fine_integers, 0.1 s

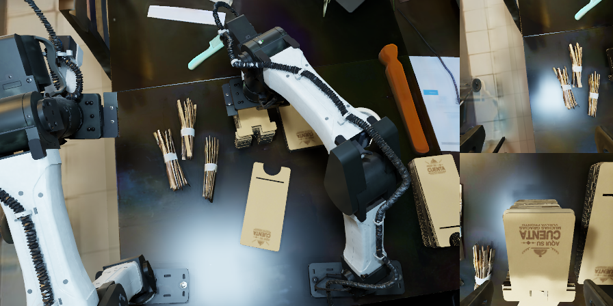R 369 -23 125, 9 2 -100, 17 -99 -1, 83. L 271 272 318, 47 -1 -88, -2 -100 0, 94. Camera -17 43 918, 33 -1 -94, -4 -100 0
36923,-2340,12495,-31108,-2598,-1485,8328,27130,27155,31850,30376,-287,7644,9400

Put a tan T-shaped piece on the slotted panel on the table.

36822,-2420,11052,-31137,-2617,-1443,8252,27125,27150,31858,30372,-285,7647,9400
